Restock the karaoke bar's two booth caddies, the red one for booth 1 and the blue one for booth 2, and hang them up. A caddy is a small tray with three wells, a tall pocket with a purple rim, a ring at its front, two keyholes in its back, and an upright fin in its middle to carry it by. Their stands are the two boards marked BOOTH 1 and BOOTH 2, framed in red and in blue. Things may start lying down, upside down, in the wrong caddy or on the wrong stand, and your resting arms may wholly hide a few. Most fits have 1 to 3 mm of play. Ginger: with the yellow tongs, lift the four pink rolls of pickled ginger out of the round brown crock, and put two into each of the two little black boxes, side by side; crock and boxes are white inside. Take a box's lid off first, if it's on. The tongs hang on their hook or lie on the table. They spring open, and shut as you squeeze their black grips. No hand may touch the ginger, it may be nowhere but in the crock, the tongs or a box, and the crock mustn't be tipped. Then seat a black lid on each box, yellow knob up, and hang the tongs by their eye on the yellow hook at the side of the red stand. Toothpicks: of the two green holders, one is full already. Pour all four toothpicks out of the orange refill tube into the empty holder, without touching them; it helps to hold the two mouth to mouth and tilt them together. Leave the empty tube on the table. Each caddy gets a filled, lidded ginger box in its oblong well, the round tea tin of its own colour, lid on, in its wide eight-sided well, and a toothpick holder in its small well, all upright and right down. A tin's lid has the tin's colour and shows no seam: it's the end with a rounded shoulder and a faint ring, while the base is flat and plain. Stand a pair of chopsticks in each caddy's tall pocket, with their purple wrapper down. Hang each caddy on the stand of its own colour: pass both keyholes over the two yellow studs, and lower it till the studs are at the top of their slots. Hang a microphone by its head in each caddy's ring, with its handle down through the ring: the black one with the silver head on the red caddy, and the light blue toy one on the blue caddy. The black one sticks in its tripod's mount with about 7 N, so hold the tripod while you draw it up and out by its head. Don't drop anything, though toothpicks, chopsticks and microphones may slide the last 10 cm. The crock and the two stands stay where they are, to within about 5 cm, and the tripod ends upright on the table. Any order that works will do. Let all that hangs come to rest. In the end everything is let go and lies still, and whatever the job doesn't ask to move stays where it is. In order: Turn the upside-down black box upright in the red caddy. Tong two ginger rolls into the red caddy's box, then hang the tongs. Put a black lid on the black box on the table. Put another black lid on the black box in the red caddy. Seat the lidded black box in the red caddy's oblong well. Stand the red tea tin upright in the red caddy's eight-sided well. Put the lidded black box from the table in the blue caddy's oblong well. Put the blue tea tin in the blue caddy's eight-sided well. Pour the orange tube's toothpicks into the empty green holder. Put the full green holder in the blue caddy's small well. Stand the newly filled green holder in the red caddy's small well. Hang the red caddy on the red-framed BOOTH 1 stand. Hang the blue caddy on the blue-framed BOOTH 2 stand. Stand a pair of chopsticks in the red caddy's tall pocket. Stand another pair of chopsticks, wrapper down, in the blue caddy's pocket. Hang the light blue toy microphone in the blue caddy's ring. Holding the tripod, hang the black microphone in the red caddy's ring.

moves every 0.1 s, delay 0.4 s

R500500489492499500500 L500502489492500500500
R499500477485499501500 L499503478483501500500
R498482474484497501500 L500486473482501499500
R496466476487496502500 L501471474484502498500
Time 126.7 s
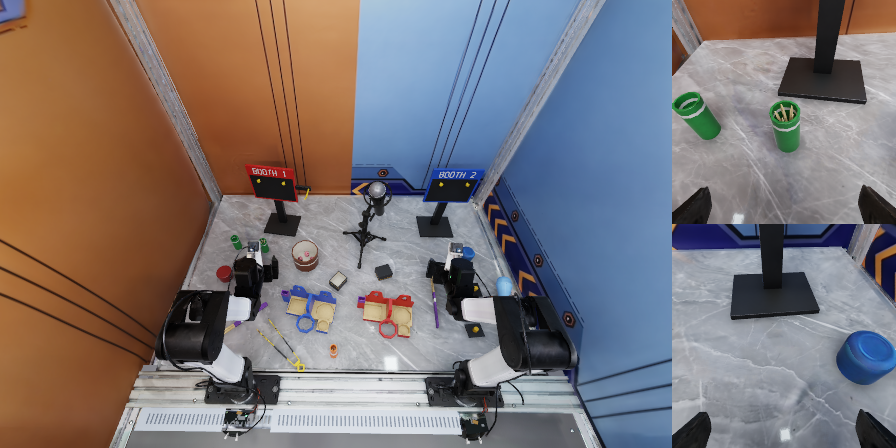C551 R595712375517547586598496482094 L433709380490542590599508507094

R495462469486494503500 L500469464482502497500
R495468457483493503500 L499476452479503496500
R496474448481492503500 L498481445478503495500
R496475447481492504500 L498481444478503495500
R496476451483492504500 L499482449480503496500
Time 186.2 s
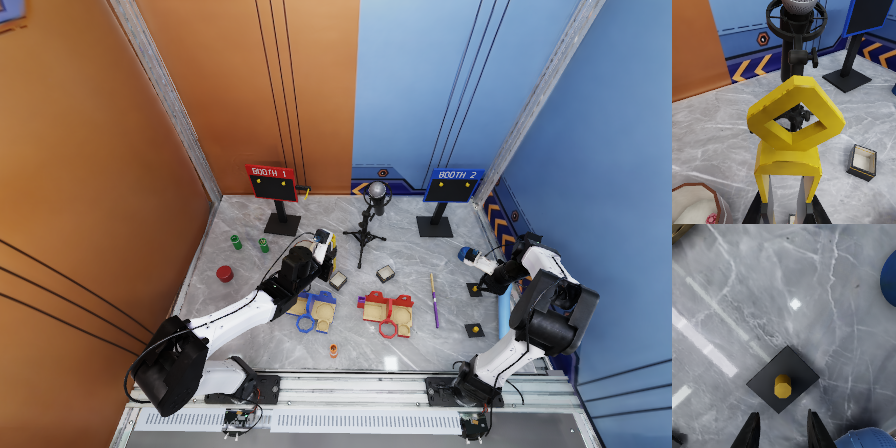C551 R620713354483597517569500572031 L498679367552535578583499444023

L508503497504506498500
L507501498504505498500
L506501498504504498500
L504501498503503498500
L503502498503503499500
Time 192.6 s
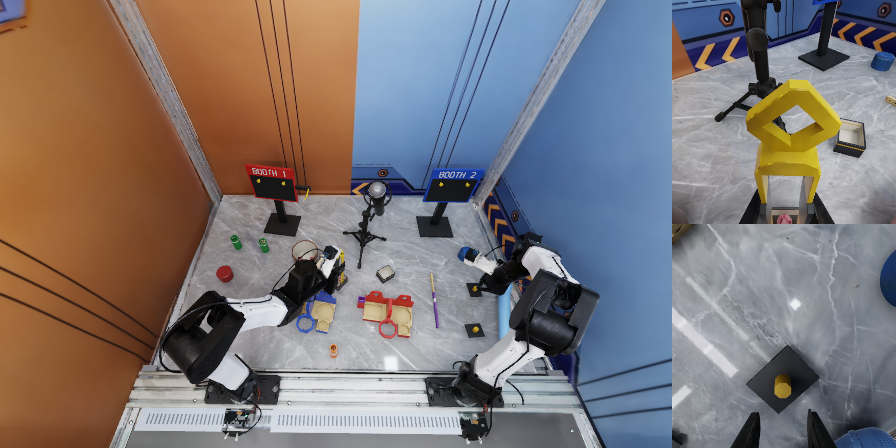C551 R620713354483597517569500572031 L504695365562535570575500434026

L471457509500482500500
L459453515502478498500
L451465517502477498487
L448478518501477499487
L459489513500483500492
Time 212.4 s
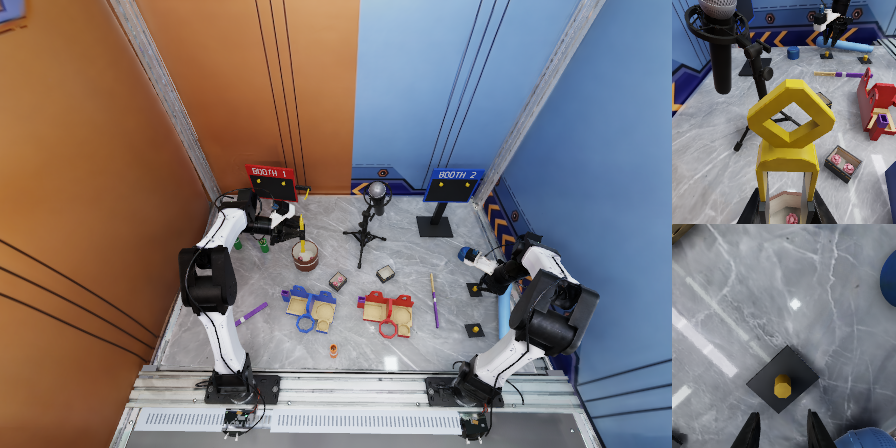C551 R620713354483597517569500572031 L474678385593535509508507401028

L502493493493501494500
L502493491493501494500
L502493491493500494500
L502493491492500494500
L502493491492500494500
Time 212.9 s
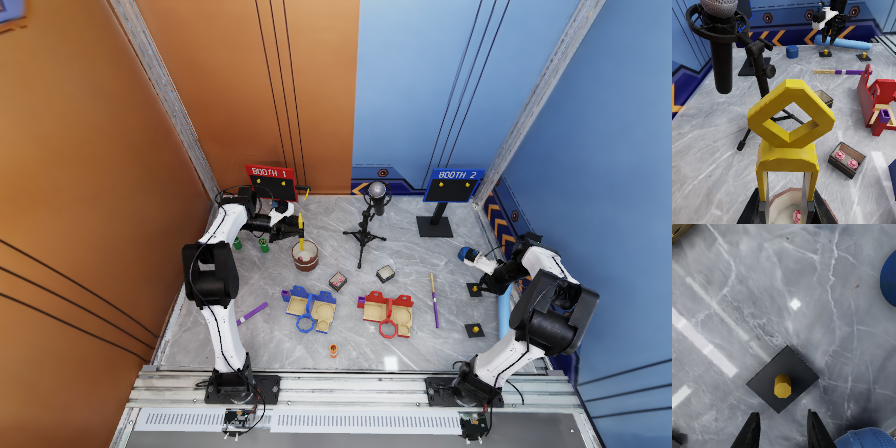C551 R620713354483597517569500572031 L473678387593535508505507400028

L502494492493500495500
L501496493494500496500
L501498495495500498500
L500499497497500499500
hold
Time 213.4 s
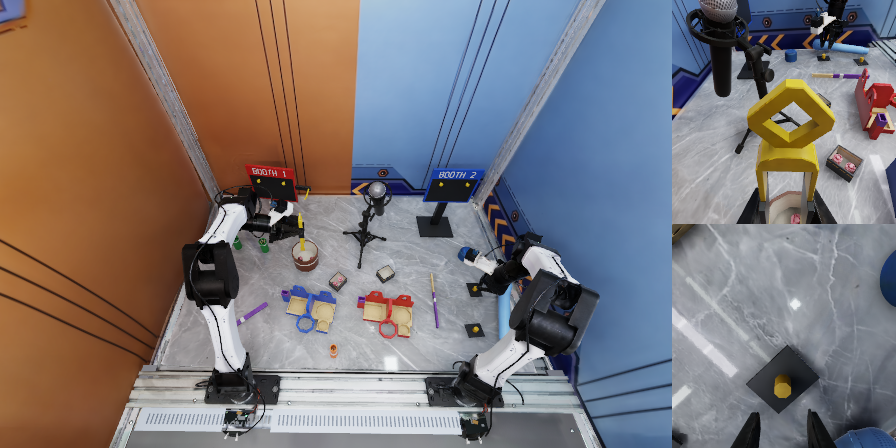C551 R620713354483597517569500572031 L473677386594532507505506400028

hold
hold
hold
L507500502
L514499504502499500500
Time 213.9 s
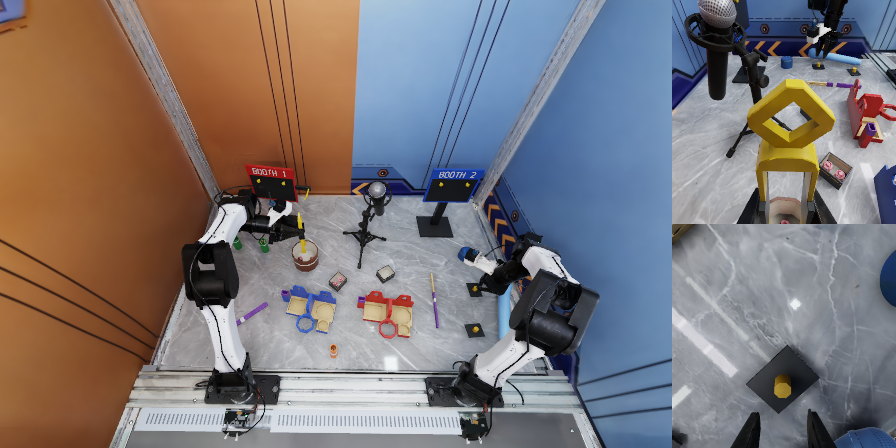C551 R620713354483597517569500572031 L473676384595530505505501400028

L516501502
L515498499505500500500
L510494500507501500500
L505494502508500500500
L503498502507500500500
L503501501506500500500
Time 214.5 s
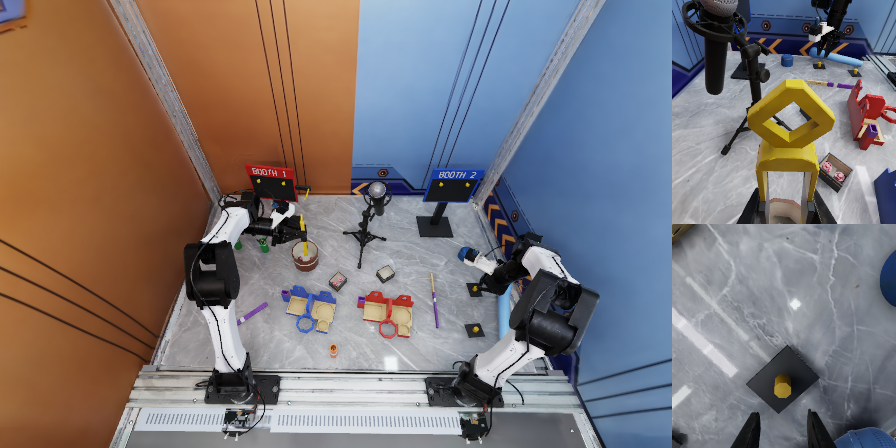C551 R620713354483597517569500572031 L476680385595530505507496400028

L503501501506501500500
L503502501506501500500
L503505501505501500500
L503508501505501500500
L503506501505501500500
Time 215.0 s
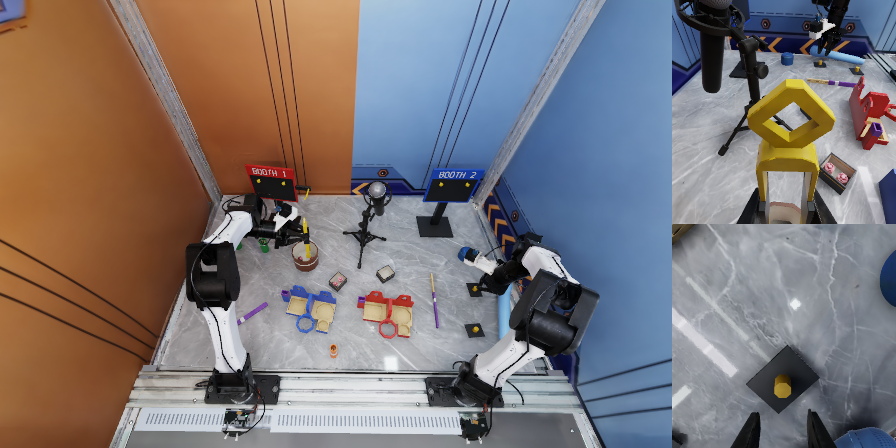C551 R620713354483597517569500572031 L477683385595529506507497400028

L503506501504501500500
L503507501504501500500
L503508501503501500500
L503510500
L503511500502501500500
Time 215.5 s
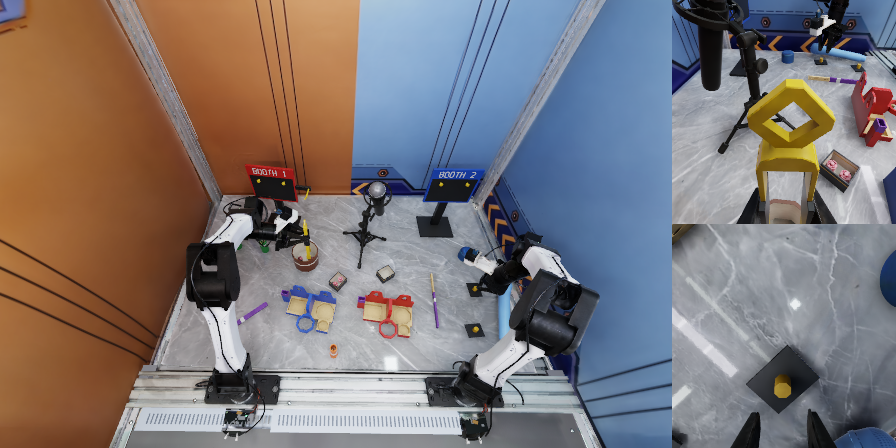C551 R620713354483597517569500572031 L477685384595529506507499400028

L503510500
L503507501
L503505502
L503504502
L503504501
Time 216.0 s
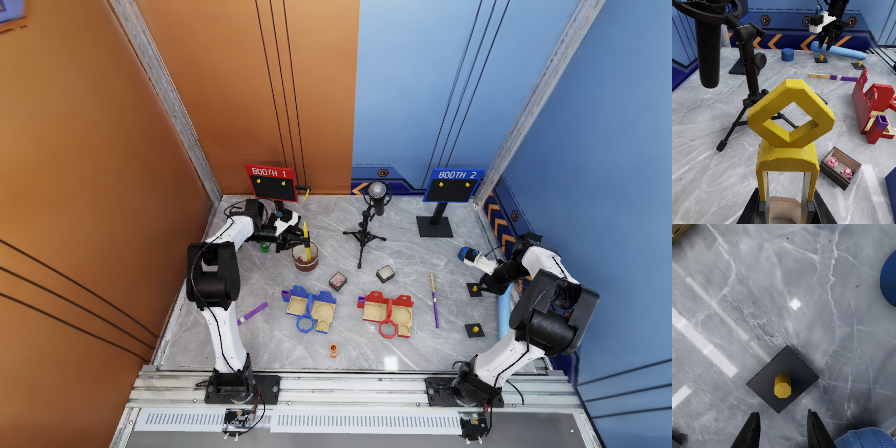C551 R620713354483597517569500572031 L477687384595529506507499400028

L503504501
L503503501
L502502500
L502501500
hold
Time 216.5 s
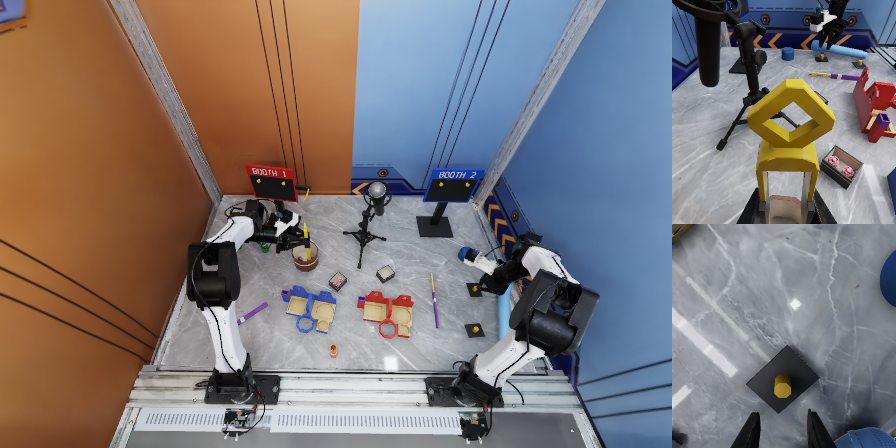C551 R620713354483597517569500572031 L477688384595529506507500400028

hold
hold
hold
L501502501
L503504502501499500500
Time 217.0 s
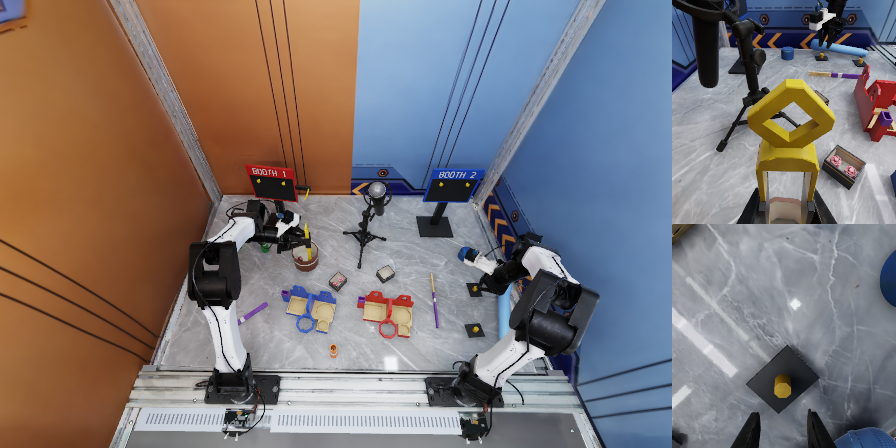C551 R620713354483597517569500572031 L478689384596529506506501400028

L504506502
L504507501
L502504503
L500504503
L500503502
L500504501499500501500
L500505501
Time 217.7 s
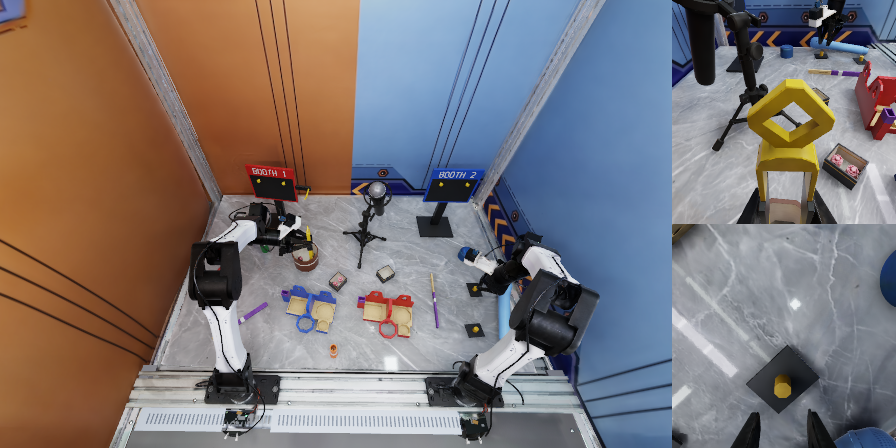C551 R620713354483597517569500572031 L479692384596529506506501400028

L499504501
L499502502
L499499502
L499498502
L499498502499499501491
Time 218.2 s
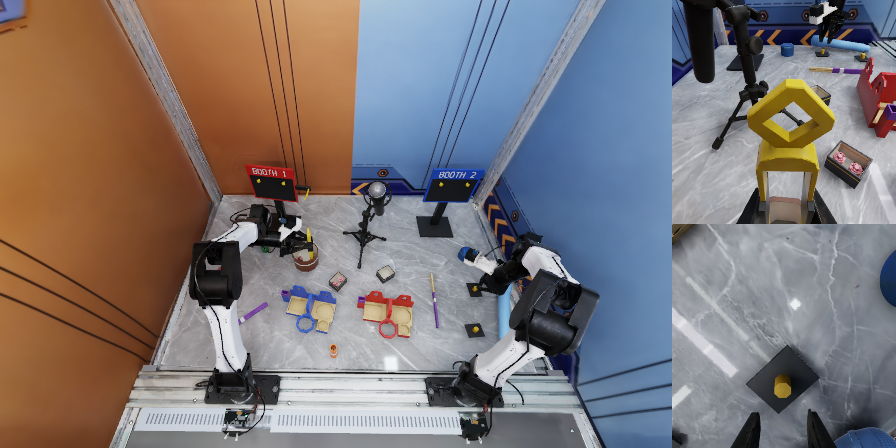C551 R620713354483597517569500572031 L479694384596529506506502400028

L499498502499499501491
L499498502499499501495
L499498502
L500498502
hold
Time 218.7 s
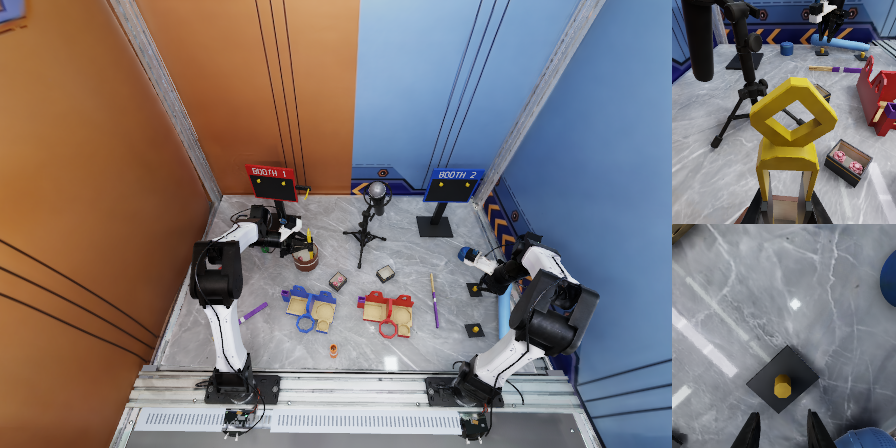C551 R620713354483597517569500572031 L479695384596529506506502400024

L499500501500499501506
hold
hold
hold
hold
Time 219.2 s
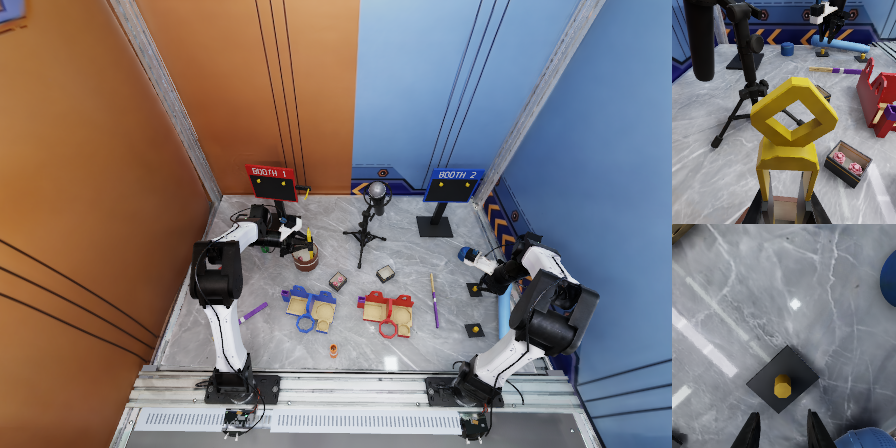C551 R620713354483597517569500572031 L479694384596529506506501400023

hold
hold
L500489498499500500500
L500479495497500500500
L500469495
